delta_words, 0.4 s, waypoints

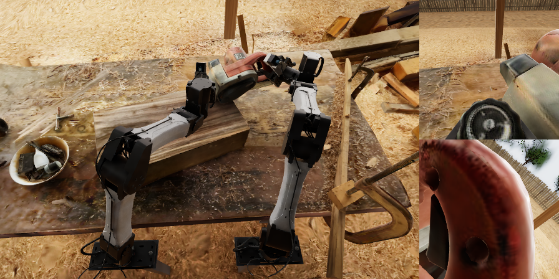R 215 620 753, -67 15 72, 54 -57 62, 50. L -34 611 652, 3 21 98, 100 3 -4, 50. Camera 826, -1 84 54, 100 1 0

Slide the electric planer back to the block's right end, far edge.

R left 4 up 5 away 2 tipaway 1 cw 1 tipright 1 close 39 L left 9 down 5 away 1 ccw 2 close 6
